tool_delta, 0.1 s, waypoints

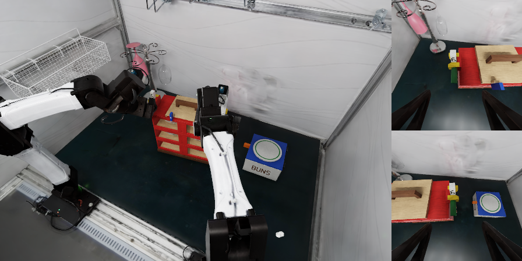R 81 515 521, 26 63 73, 95 -1 -33, 93. L -195 516 608, 25 65 72, 95 -1 -32, 93. Camera 817, 0 73 68, 100 0 0

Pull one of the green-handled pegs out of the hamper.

R503491496504498499500 L504497495503502500500
